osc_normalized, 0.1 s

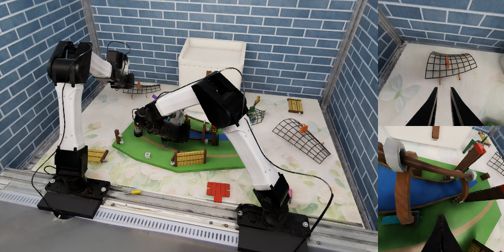R 277 5 57, 62 -37 -69, -21 -93 31, 0. L 547 338 102, 79 3 -62, 9 -99 6, 24. Camera -467 -153 704, 77 15 -62, 20 -98 0

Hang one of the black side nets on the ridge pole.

[0.009, -0.032, -0.009, -0.005, 0.004, -0.006, 1.00, 0.051, -0.013, -0.081, -0.021, -0.029, 0.010, 0.48]
